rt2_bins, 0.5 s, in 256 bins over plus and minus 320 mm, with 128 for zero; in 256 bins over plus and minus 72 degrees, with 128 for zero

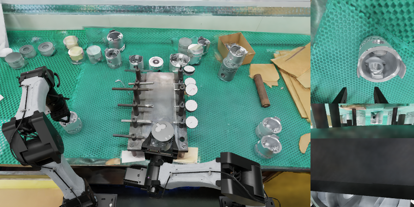R 223 28 179, 99 -15 -5, 15 99 -1, 85. L 319 444 146, -2 0 -100, 86 52 -2, 38. Camera -82 47 857, 56 1 -83, 2 -100 0

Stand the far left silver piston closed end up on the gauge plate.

0 127 128 128 128 128 129 138 128 128 128 128 128 128 152
